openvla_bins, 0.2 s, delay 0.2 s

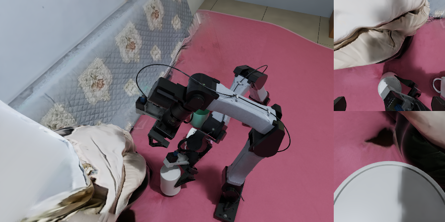R 18 250 1050, -68 72 13, -52 -60 61, 76. L -26 69 884, -43 48 76, 38 -67 64, 92. Camera 1047, 0 -69 -73

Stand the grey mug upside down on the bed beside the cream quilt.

128 129 129 129 128 128 98 128 128 128 128 128 128 255
